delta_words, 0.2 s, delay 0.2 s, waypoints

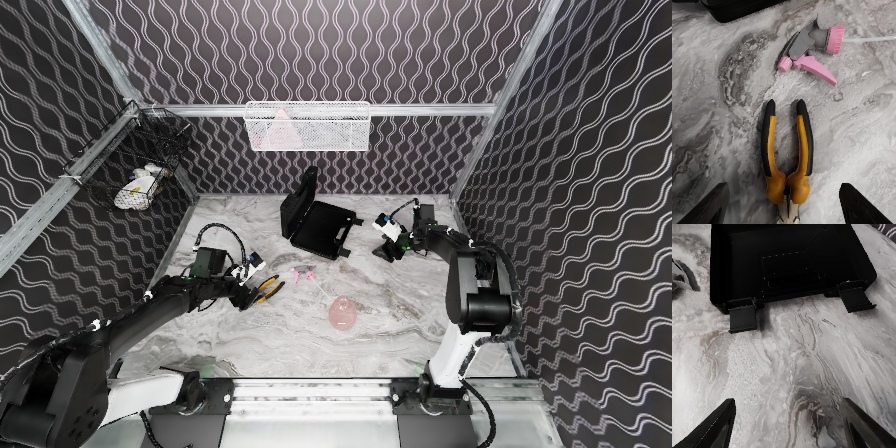R 154 714 484, -62 69 37, 53 2 85, 74. L -251 725 337, 44 80 40, 68 -1 -73, 79. Camera 799, 0 78 63, 100 0 0

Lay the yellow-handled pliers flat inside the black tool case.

R right 1 away 1 tipaway 0 open 1 L right 3 up 1 near 3 tipaway 1 cw 1 tipright 1 open 1
